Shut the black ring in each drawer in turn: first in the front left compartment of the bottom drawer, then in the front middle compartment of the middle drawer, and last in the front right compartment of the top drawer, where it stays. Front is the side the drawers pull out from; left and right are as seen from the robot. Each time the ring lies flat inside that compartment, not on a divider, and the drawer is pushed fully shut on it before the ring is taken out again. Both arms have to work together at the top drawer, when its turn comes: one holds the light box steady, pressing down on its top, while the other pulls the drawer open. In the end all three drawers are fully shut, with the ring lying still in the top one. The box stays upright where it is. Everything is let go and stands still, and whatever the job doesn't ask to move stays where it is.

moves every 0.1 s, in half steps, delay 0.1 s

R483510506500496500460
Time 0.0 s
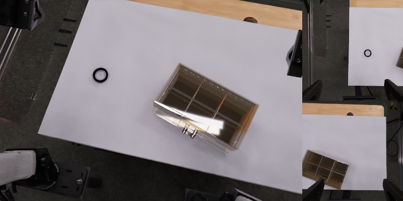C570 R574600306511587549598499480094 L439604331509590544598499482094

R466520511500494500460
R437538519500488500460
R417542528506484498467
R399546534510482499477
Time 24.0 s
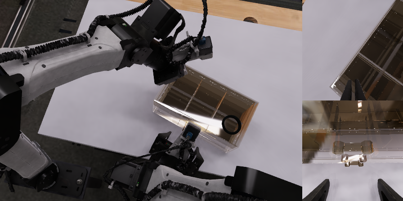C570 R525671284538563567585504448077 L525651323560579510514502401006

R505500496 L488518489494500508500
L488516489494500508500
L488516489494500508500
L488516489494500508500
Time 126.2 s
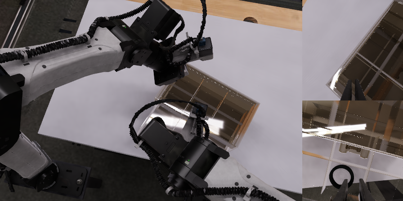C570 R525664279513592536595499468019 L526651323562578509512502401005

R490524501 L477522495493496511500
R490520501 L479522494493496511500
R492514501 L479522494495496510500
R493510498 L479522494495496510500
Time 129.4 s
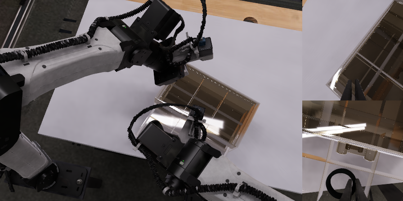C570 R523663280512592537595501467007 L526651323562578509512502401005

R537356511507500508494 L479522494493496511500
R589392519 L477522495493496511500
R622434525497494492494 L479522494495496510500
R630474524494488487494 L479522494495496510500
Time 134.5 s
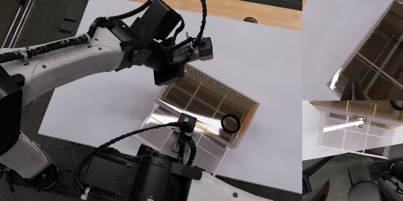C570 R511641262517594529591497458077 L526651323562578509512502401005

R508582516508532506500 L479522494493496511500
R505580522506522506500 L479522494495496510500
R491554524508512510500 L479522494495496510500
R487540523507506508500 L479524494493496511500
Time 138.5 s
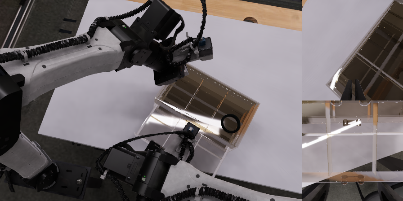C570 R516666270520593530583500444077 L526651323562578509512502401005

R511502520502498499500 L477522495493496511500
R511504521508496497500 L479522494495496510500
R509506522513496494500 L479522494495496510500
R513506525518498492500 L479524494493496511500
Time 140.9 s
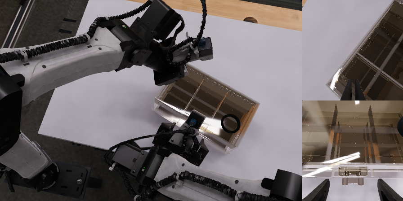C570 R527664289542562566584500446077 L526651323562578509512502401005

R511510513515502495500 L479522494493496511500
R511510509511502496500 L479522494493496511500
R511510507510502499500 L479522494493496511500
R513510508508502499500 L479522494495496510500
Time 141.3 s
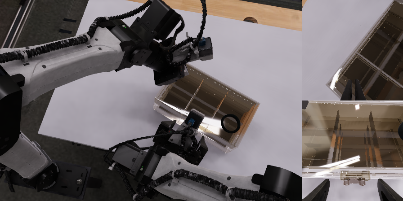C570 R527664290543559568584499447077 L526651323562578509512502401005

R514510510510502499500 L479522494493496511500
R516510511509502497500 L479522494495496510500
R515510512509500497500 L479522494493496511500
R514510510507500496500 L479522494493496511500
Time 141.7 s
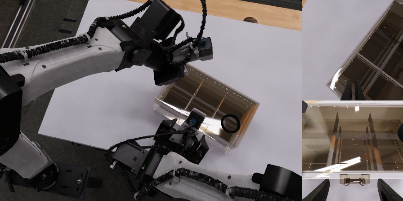C570 R528664291544558569584501445077 L526651323562578509512502401005

R511510507507498496500 L479522494493496511500
R509510503505498496500 L479522494495496510500
R509512503505500496500 L479522494495496510500
R509510503505500496500 L479522494493496511500
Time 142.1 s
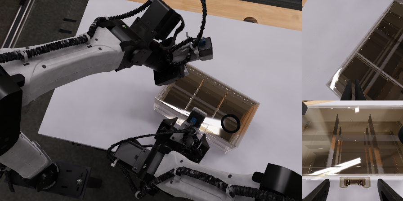C570 R528664291544557569584501446077 L526651323562578509512502401005

R509510503505500496500 L478522497493496511500
R509508503 L477522495493496511500
R509506501 L479522494493496511500
R509504501 L478522492493496511500
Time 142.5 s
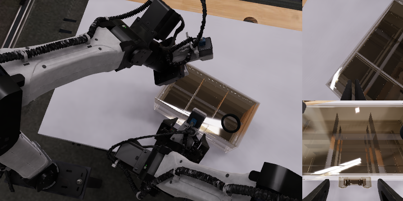C570 R529665292544556570584502446077 L526651323562578509512502401005

R509502501 L479522494493496511500
R506500500 L479522494494496513500
R506500500 L479522494494496513500
R506500500 L479522494493496511500
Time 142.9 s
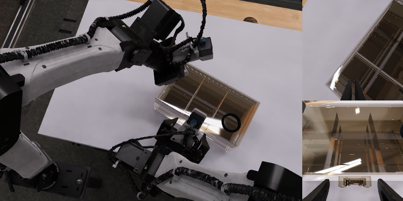C570 R529665292544555571584502446077 L526651323562578509512502401005

R506500500 L477522495493496511500
R504500499 L477522495494496513500
R504500499 L479522494494496513500
R499500492493500504500 L479522494493496511500
R494500483486500509500 L477522495493496511500
R492482484473500515500 L477522495493496511500
R490466482461500523500 L479522494493496511500
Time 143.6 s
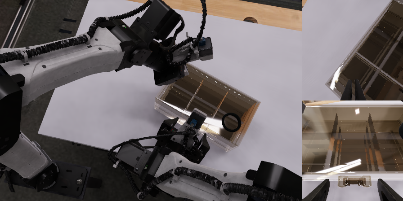C570 R529665292544556570584501446077 L526651323562578509512502401005

R487452487454500528500 L478522492494496513500
R484446491453496528500 L478522492494496513500
R485460492466494518500 L479522494493496511500
R485472492479492511500 L477522495494496513500
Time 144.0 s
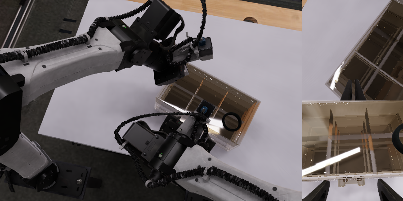C570 R530660291538575555582501443077 L526651323562578509512502401005

R485482494490492508500 L477522495494496513500
R484486495492494509500 L479522494493496511500
R482484496493496511500 L477522495493496511500
R481484494495496510500 L477522495494496513500
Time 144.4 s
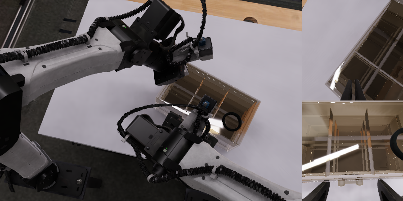C570 R530659291538575554583498444077 L526651323562578509512502401005

R482486496495496510500 L479522494494496513500
R486494496496496508500 L479522494493496511500
R491500497 L477522495493496511500
R493502498 L477522495494496513500
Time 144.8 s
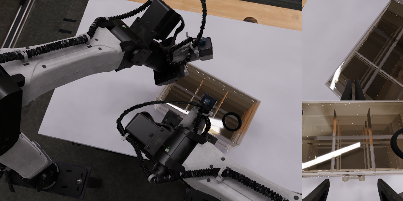C570 R529658290534578553583500445077 L526651323562578509512502401005

R496500499 L479522494494496513500
L479522494493496511500
L477522495493496511500
R503498508502502499475 L477522495493496511500
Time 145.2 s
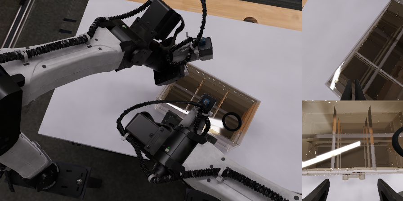C570 R528658290534578552584500445077 L526651323562578509512502401005

R506498513502502499475 L479522494494496513500
R506500511502500499486 L478522492493496511500
R503500509 L479522494493496511500
R498500507 L477524495494496513500
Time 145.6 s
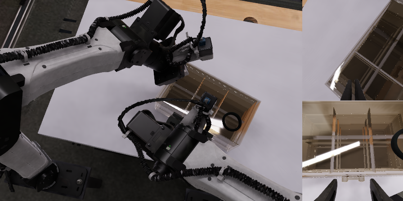C570 R529658291535578552584499445052 L526651323562578509512502401005

R498500507 L479522494494496513500
R498500507 L479522494493496511500
R498500507 L477522495493496511500
R498500507 L477522495494496513500
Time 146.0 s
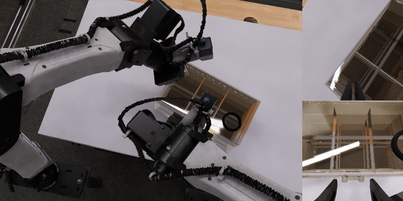C570 R529658291535578552584498446052 L526651323562578509512502401005

R498500507 L479522494494496513500
R497500505 L479522494493496511500
L477522495493496511500
L477522495493496511500
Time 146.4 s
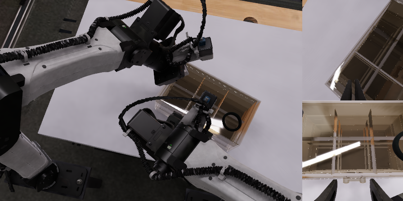C570 R529657291534578552584501445052 L526651323562578509512502401005

L479522494494496513500
L479522494493496511500
L479522494493496511500
R504502499 L477522495493496511500
R504502499 L479522494494496513500
R504502499 L478522492494496513500
R504502499 L479522494493496511500
R504502499 L477522495493496511500
L477522495494496513500
L479522494494496513500
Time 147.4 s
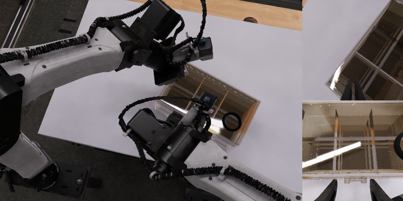C570 R529658292534578553584501445052 L526651323562578509512502401005

L479522494493496511500
L477522495493496511500
R500500500500500500481 L477522495494496513500
R500500500500500500481 L479522494494496513500
R500500500500500500490 L479522494493496511500
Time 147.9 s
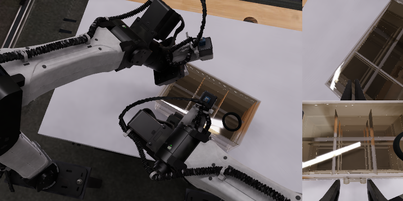C570 R529658291534578553584500445036 L526651323562578509512502401005

L477522495493496511500
L477522495493496511500
L479522494494496513500
L478522492493496511500
L479522494493496511500
R492500490495500504500 L477522495493496511500
R487502481492500507500 L477522495494496513500
R475502464483500512500 L479522494493496511500
R465502446475502519500 L479522494493496511500
R454502431467502522500 L479522494493496511500
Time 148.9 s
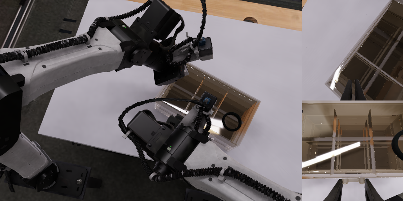C570 R528658290533579552584500446036 L526651323562578509512502401005

R448504420463502523500 L479522494493496511500
R444504415468502519500 L478522492493496511500
R444504415475504515500 L479522494494496513500
R449504424480504511500 L479522494493496511500
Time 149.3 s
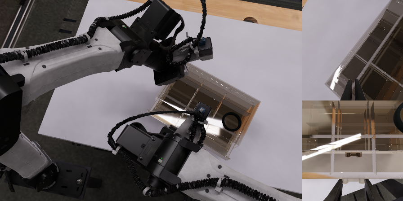C570 R522658280527585544585501447036 L526651323562578509512502401005

R455502435484506509500 L477522495493496511500
R463502447486506509500 L477522495493496511500
R468502456487506506500 L478522492493496511500
R475502468487508506500 L478522492493496511500
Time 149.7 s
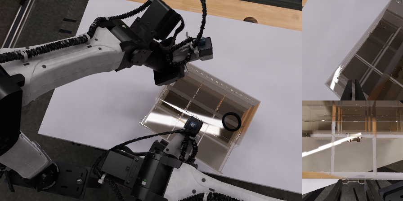C570 R518658273526586543585501447036 L526651323562578509512502401005

R479502475487506506500 L478524492494496513500
R483504480489506506500 L479522494494496513500
R483504480489506506500 L479522494493496511500
R484502482489506506540 L477522495493496511500
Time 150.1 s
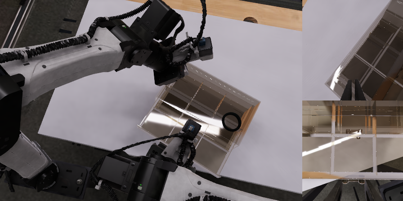C570 R518658273526587543585501447036 L526651323562578509512502401005

R484502482489506506540 L477522495493496511500
R489502487492504503524 L479522494494496513500
R496500493 L479522494494496513500
L479522494493496511500
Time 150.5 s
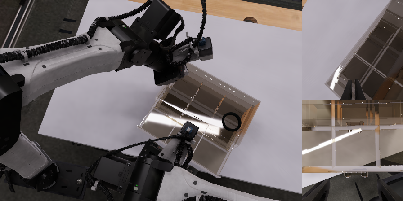C570 R515658270524589538583502444077 L526651323562578509512502401005

R504498501 L477522495493496511500
R506498500 L477522495493496511500
R506498500 L479522494494496513500
R506498500 L479522494493496511500
R506498500 L479522494493496511500
R496490508 L477522495494496513500
R488482515 L479522494494496513500
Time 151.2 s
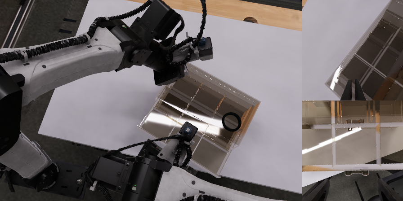C570 R515658270524589538583502444077 L526651323562578509512502401005

R481456519 L479522494493496511500
R485438518 L477522495493496511500
R511424520498498494500 L477522495493496511500
R536424520499498490500 L479522494494496513500
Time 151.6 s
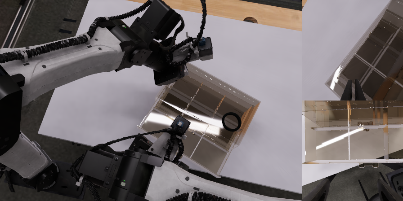C570 R508649273520590539583506444077 L526651323562578509512502401005

R546432512499496490500 L479522494493496511500
R539432504501494496500 L479522494493496511500
R549434509497486503500 L477522495494496513500
R567436518494480506500 L479522494494496513500
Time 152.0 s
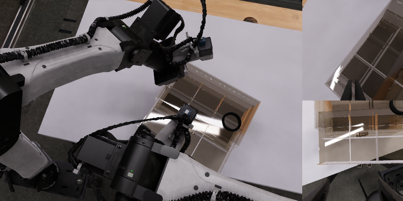C570 R512639275520590538583505444077 L526651323562578509512502401005

R596456527484466508460 L479522494493496511500
R609474531477450506460 L477522495493496511500
R612494532470436504464 L477522495494496513500
R605510530465422501484 L479522494494496513500
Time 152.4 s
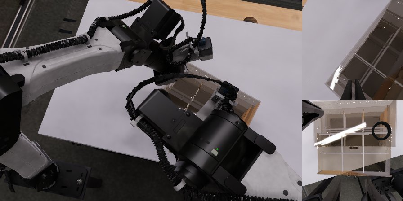C570 R532631282512594533585507447030 L526651323562578509512502401005

R591522533458414501492 L479522494493496511500
R587522540455408504500 L477522495493496511500
R573520543463416508500 L477522495494496513500
R561518545472426511500 L479522494494496513500
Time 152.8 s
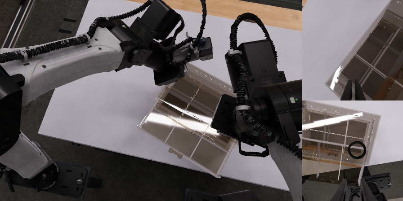C570 R548634286508599514594497465023 L526651323562578509512502401005

R535524530485442513500 L479522494493496511500
R518524521495458510500 L477522495493496511500
R503518516503472508500 L477522495494496513500
R499512515506482506500 L479522494493496511500
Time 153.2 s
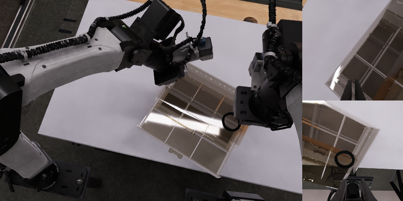C570 R556638290503600501599497489023 L526651323562578509512502401005

R496510514506490506500 L479522494493496511500
R496508514506494506500 L477522495493496511500
R496510514508496506500 L479522494493496511500
R496508514508496506500 L479522494493496511500
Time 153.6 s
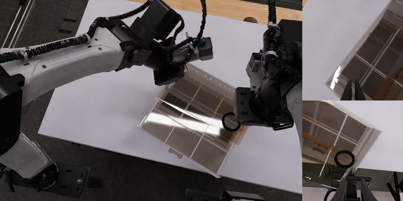C570 R555638290502600501600498492023 L526651323562578509512502401005

R498508513506498504500 L478522492493496511500
R497506509505498503500 L478522492494496513500
R498504507 L479522494494496513500
R499504503 L479524494494496513500
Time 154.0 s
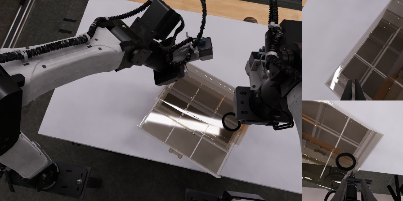C570 R555640291500600503600500493023 L526651323562578509512502401005

L477522495493496511500
L477522495493496511500
L477522495494496513500
L479522494493496511500
